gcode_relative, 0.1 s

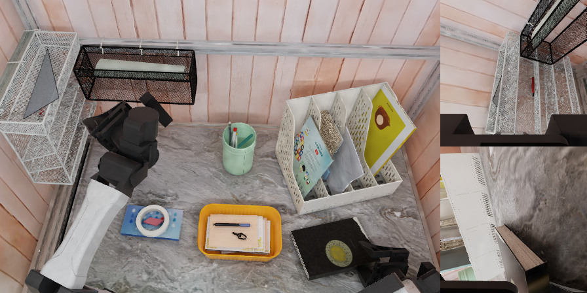R 201 -355 48, 83 18 -52, -53 3 -85, 74. L 340 342 431, 75 64 -19, 7 -36 -93, 29. Camera -192 26 1134, 57 2 -82, 4 -100 0

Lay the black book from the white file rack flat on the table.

T1 G91 G1 X-6.4 Y-3.2 Z5.9 A-0.9 B-0.2 C0.0 S73.9
T2 G91 G1 X0.0 Y0.0 Z0.0 A0.0 B0.0 C0.0 S29.2
